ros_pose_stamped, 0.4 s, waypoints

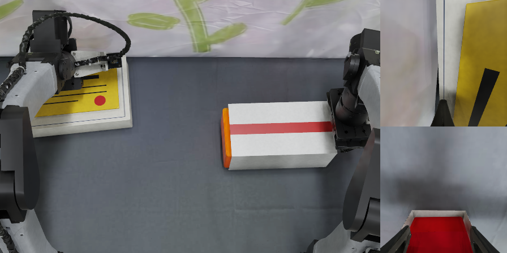R 285 -319 73, -1 -8 -100, -100 1 1, 74. L 468 227 62, 54 5 -84, -84 -5 -55, 0. Camera -61 -6 954, 39 -2 -92, -4 -100 0
right_pose: {position: {x: 0.2850, y: -0.3194, z: 0.0733}, orientation: {x: 0.705, y: -0.708, z: 0.025, w: 0.032}}
right_gripper: {position: 0.0745}
left_pose: {position: {x: 0.4677, y: 0.2273, z: 0.0624}, orientation: {x: -0.699, y: 0.656, z: -0.190, w: 0.211}}
left_gripper: {position: 0.0000}

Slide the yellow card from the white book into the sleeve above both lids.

right_pose: {position: {x: 0.2850, y: -0.3195, z: 0.0733}, orientation: {x: 0.704, y: -0.709, z: 0.025, w: 0.032}}
right_gripper: {position: 0.0746}
left_pose: {position: {x: 0.4677, y: 0.2259, z: 0.0516}, orientation: {x: -0.704, y: 0.664, z: -0.172, w: 0.183}}
